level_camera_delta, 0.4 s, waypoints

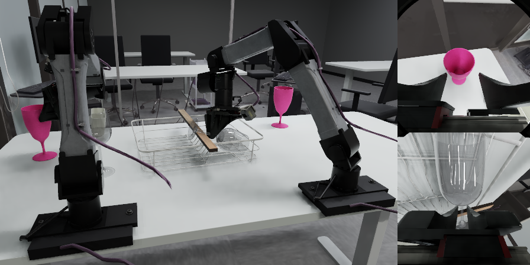R 45 315 843, -3 94 -35, 38 -32 -87, 23. L -476 250 870, -96 26 4, 2 -9 100, 87. Camera 401, 0 34 94, 100 0 0

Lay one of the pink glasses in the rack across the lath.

L477526491490502499500
